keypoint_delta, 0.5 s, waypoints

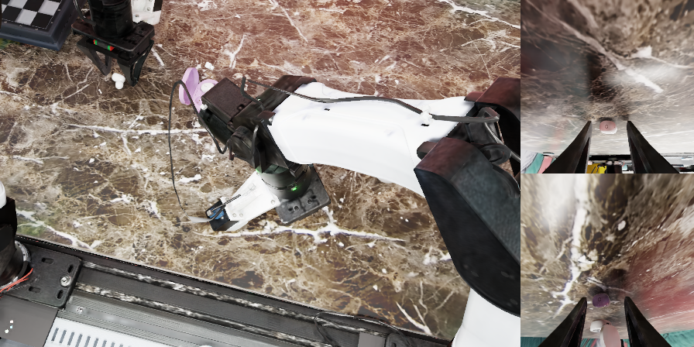R 54 679 276, 21 97 12, -41 -2 91, 46. L -222 681 487, -11 97 -22, 91 0 -42, 46. Camera 700, 0 91 42, 100 0 0

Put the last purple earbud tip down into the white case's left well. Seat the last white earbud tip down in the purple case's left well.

R501506496501499500504501492 L501503502503501497495500502
